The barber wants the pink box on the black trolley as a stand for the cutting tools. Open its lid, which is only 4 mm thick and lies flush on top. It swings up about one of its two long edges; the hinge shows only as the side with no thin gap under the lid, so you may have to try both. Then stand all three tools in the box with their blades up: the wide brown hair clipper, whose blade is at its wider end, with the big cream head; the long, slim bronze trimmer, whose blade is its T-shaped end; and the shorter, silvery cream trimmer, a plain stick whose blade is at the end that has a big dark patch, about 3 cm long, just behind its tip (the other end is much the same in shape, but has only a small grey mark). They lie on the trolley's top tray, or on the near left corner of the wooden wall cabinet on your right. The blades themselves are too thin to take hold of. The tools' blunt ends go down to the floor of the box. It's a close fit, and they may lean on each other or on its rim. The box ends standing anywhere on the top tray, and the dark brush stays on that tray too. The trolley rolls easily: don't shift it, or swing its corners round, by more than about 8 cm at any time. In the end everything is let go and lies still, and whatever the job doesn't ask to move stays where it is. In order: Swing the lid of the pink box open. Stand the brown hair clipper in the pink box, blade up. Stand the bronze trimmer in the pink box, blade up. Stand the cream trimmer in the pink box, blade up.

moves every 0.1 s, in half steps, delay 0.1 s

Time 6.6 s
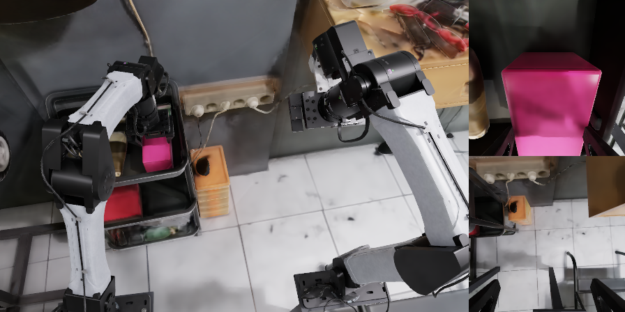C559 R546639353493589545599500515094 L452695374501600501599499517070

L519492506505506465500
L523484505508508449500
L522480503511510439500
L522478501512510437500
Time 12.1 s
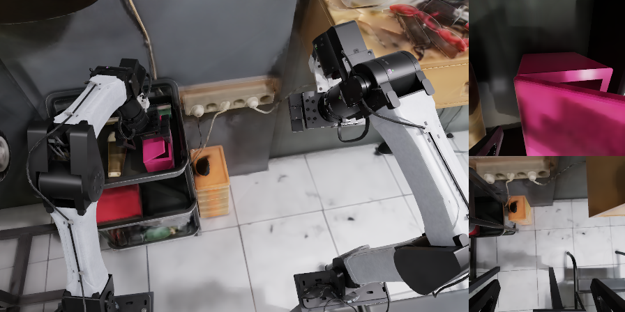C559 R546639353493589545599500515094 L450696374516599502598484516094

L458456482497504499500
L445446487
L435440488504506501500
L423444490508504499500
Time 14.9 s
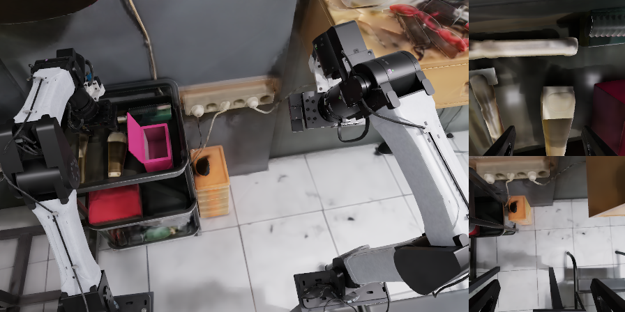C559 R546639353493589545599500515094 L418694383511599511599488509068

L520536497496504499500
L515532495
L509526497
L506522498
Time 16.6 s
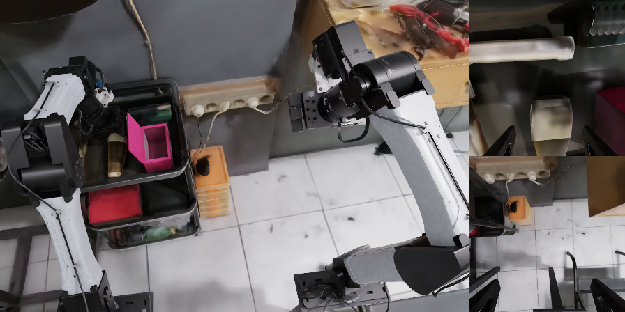C559 R546639353493589545599500515094 L422703384511599510599488508068

L508548504
L502524506
L501504508
L501498508
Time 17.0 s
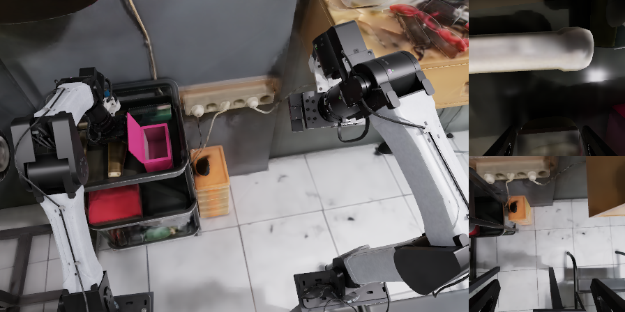C559 R546639353493589545599500515094 L423711383512599507599488508068

L499498504
hold
hold
hold
L501498502500500500460
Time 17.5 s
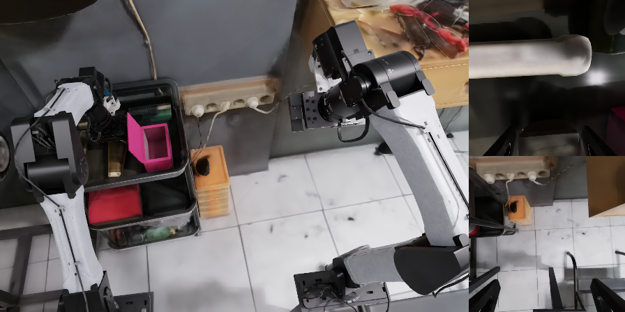C559 R546639353493589545599500515094 L423711384512599508599488508068

L501498502500500500460
L500498500500500500460
L501498502500500500460
L501498502500500500460
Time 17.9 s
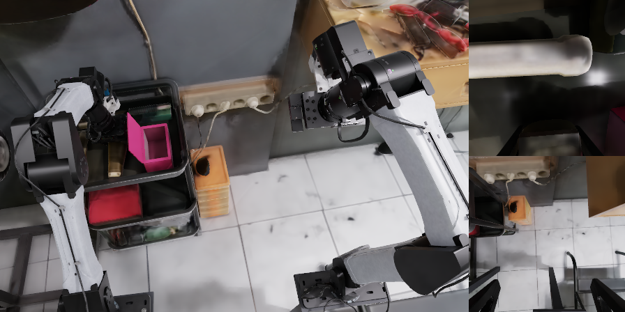C559 R546639353493589545599500515094 L423711384511599508599488508051

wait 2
L499468490496500499490
L497436478491500499490
L489406487498500501490
L483384499506498504490
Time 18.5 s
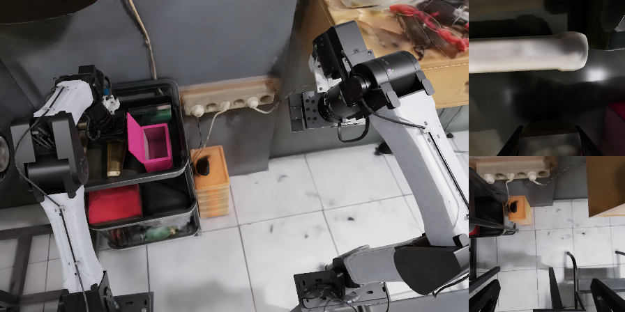C559 R546639353493589545599500515094 L423708384512599506599488508051

L485366494518496511490
L488348483527496518490
L501330453534494525490
L501358460530496520490
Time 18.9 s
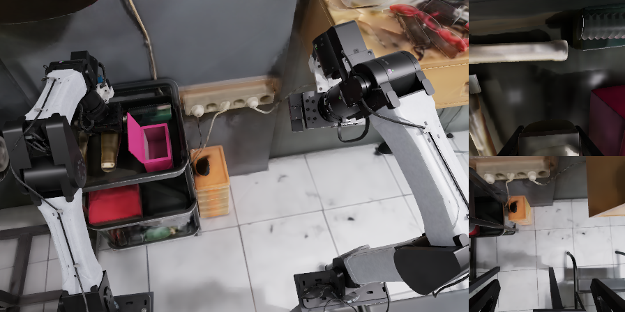C559 R546639353493589545599500515094 L422695383507599511599492509051

L513360451532496521490
L516364453538494525490
L519358437542490530490
L521338442553488531490
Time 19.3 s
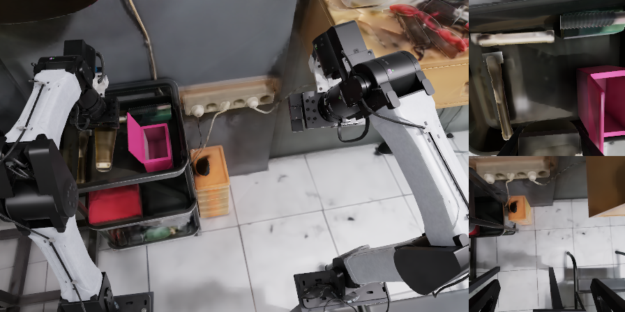C559 R546639353493589545599500515094 L426677374498597522600500509051

L517326456563488531490
L511338471567484530490
L509356478565482529490
L510370492566480526490
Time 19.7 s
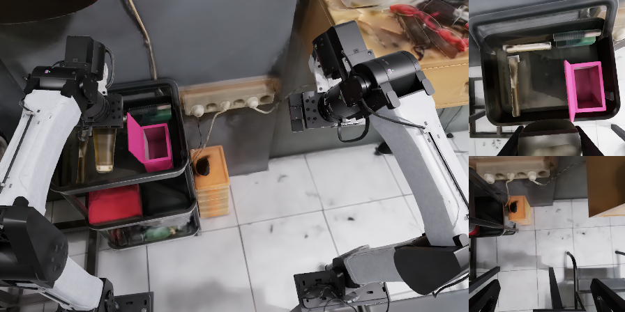C559 R546639353493589545599500515094 L433656365485588545599511511051

L509374503569480523490
L509376514574478519490
L510374522578478518490
L513380532583476514490
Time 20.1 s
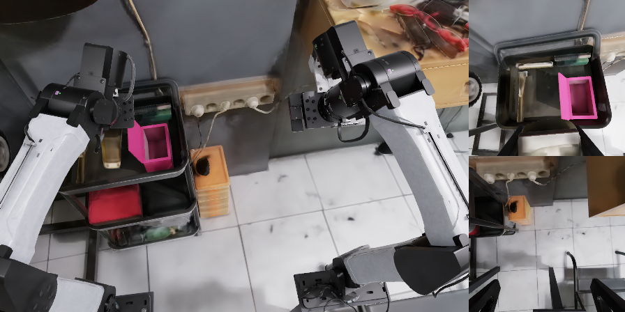C559 R546639353493589545599500515094 L439645362475574562597519516051

L515382537586476511490
L516392547587474507490
L518396553590472504490
L518402559590472499490
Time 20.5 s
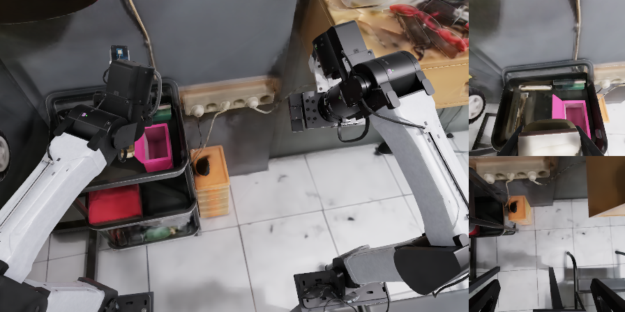C559 R546639353493589545599500515094 L446640367468554578595521524051

L517410562589472495490
L513422563582474493490
L510430560575476492490
L506444549568478490490
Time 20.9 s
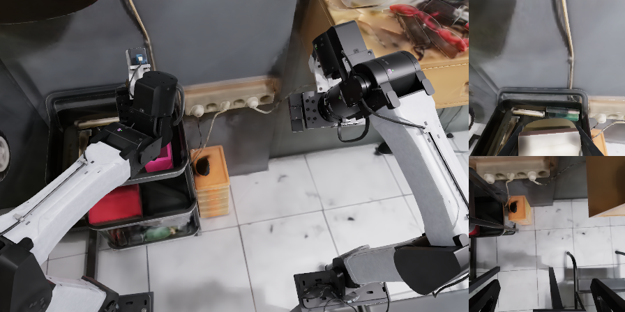C559 R546639353493589545599500515094 L452641376462531587592516535051

L503454541566482488490
L494476525555484488490
L487494513547488488490
L482492504540490488490
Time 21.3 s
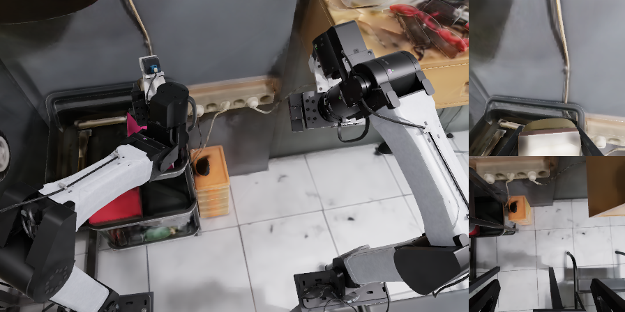C559 R546639353493589545599500515094 L455648383458518589591510541051

L480486498535490490490
L478478497528490490490
L479472494527492491490
L479472494523492492490
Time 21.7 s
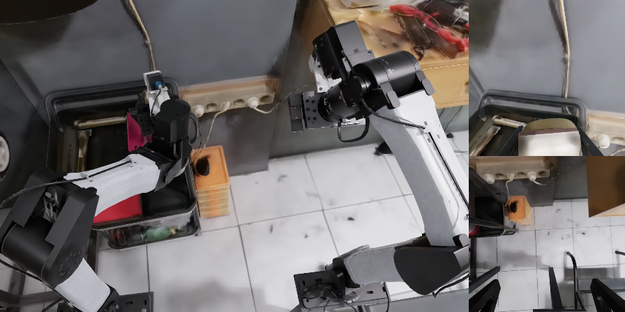C559 R546639353493589545599500515094 L455657384457515589590509542051

L479472494521492495490
L480472496520492496490
L478470497520492496490
L478468497519492494490
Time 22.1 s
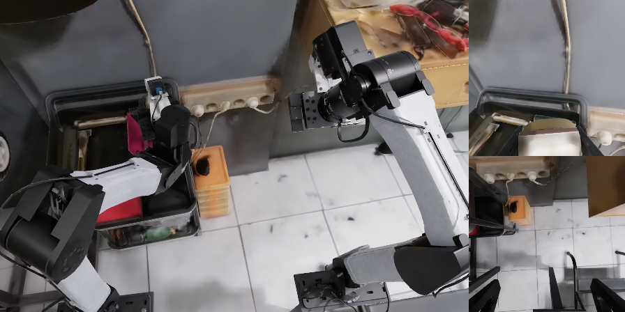C559 R546639353493589545599500515094 L455661383457515589590510541051

L478468497519492494490
L478470497519492494490
L478468497519492494490
L478462497519492494490
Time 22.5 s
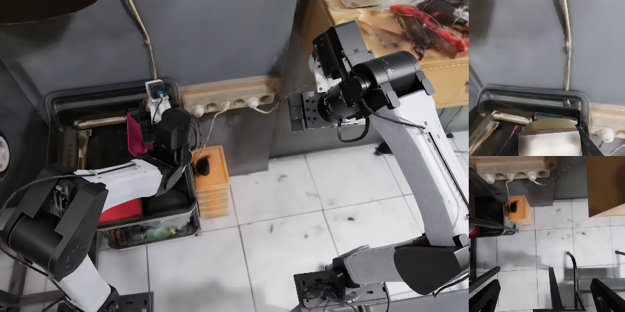C559 R546639353493589545599500515094 L454663383457516589590511541051

L478456499521492493490
L478452499521492493490
L478452499521492493490
L480452498521492493490
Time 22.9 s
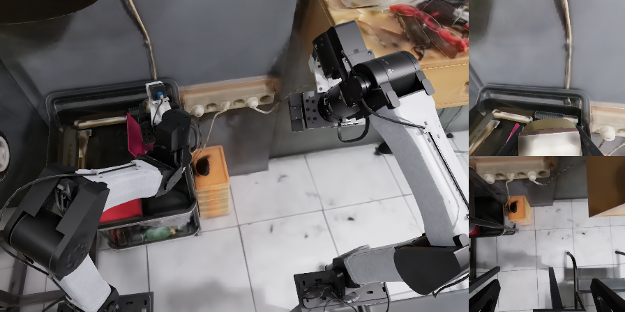C559 R546639353493589545599500515094 L454664383457516589590511542051

L482454498521492493490
L489458498519494494490
L493464498515496495490
L497470499511498496490
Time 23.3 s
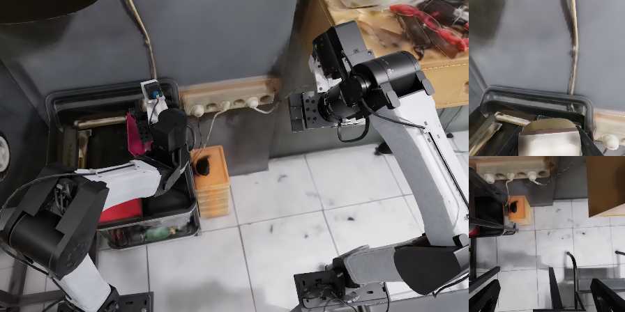C559 R546639353493589545599500515094 L452662383454512588589508545051

L499478498508500497490
L499484498
L502492499
hold
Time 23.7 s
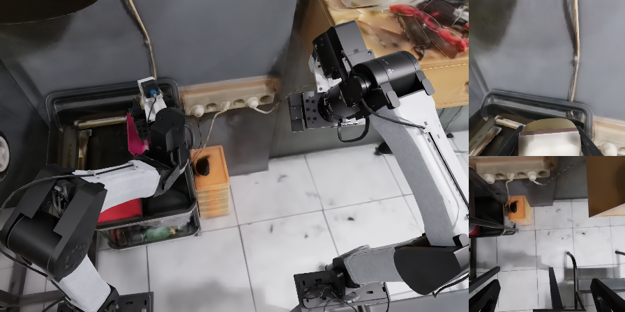C559 R546639353493589545599500515094 L451658383454509588589505546051

L503506501
L503506501
L503506501
L503506501
L503506501
L503506501
L503506501
L503506501
L503506501
L501526508502504499490
L501546516504508501490
L500566519504508501490
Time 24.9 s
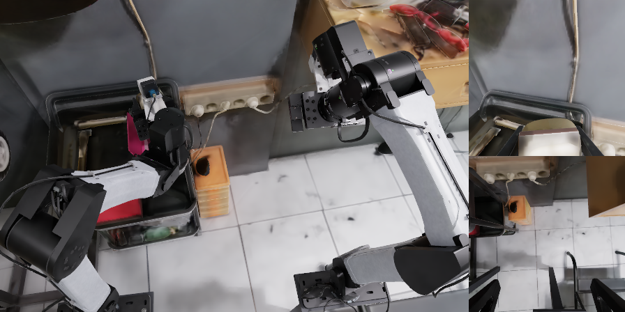C559 R546639353493589545599500515094 L451659383455508589589504545051

L500578519
L505568515
L504554513508502497490
L504548511506500498490
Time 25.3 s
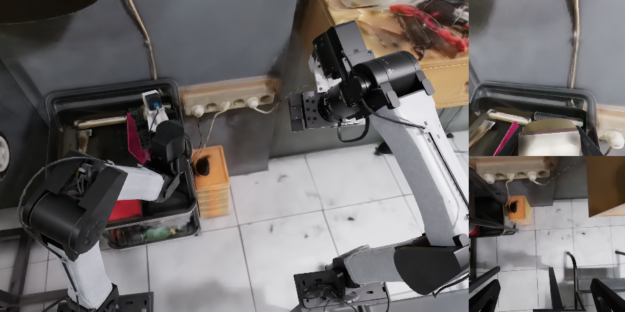C559 R546639353493589545599500515094 L451672385457510590590507543051

L499554509502500499490
L498542507
L497528503
L499512503
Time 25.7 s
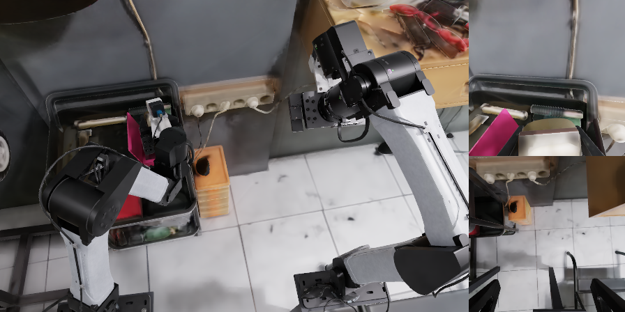C559 R546639353493589545599500515094 L451679386457511590590508542051

L499504503
L499506503
L499508503
L499510503502500499514
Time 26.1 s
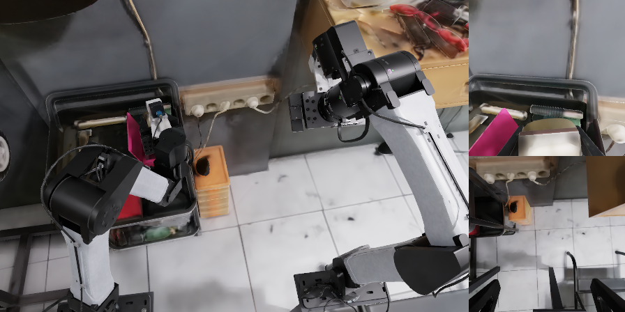C559 R546639353493589545599500515094 L451679386457510590590507542051

L498508501500500500513
L500506500500500500512
L500514500
L502520499491500505500
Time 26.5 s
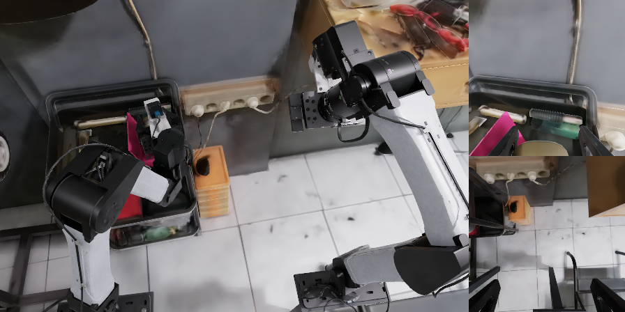C559 R546639353493589545599500515094 L451677386457507590590503543063

L502522499491500505500
L502520499491500505500
L502518499492500503500
L511518471488500502500
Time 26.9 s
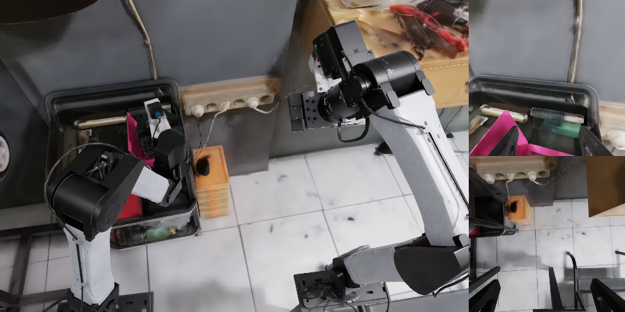C559 R546639353493589545599500515094 L451679386456507589590505544063

L519516445484498501500
L520500428482498496500
L521468423487500487500
L499444441492496477476
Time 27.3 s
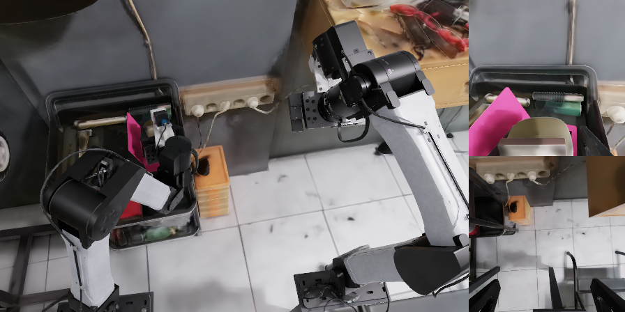C559 R546639353493589545599500515094 L454682380458516589590512541063

L480446454491494473476
L467464465486490471487
L463466472485490469495
L458454481489486461495
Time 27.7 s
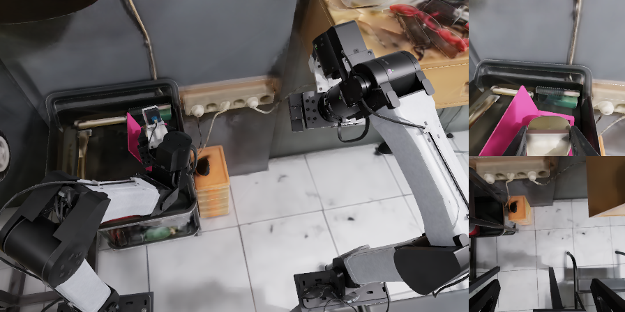C559 R546639353493589545599500515094 L453676373459526588591505541044

L455444486490484457495
L453438491493478454505
L449432494496474451500
L449438500498468450500
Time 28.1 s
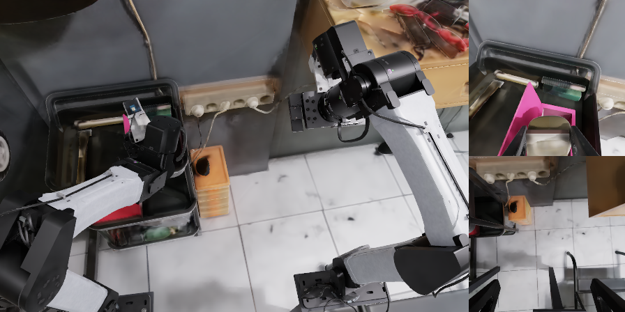C559 R546639353493589545599500515094 L447673372461544581589493546044

L448442503500466449500
L448452509500462451500
L450464515499462452500
L453482522497460454500
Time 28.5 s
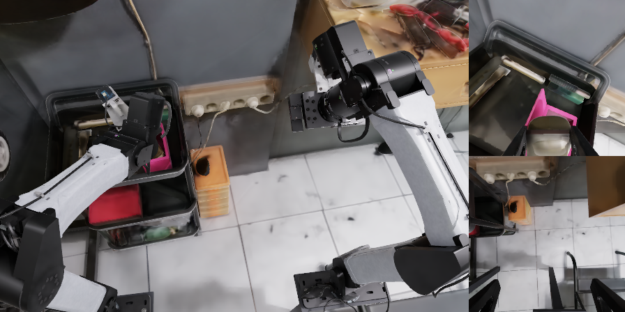C559 R546639353493589545599500515094 L440669373462558572577478559044

L458498527495460455500
L462510530496458457500
L465516533497458454500
L470524536498456456500
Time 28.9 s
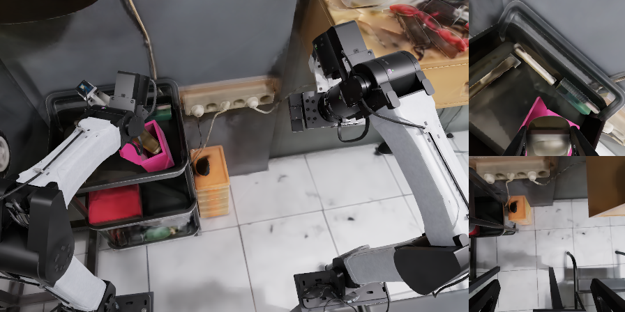C559 R546639353493589545599500515094 L432673377461571559560471575044

L471530539498456456500
L472544541494454458500
L471556539492452458500
L469566534489450461500
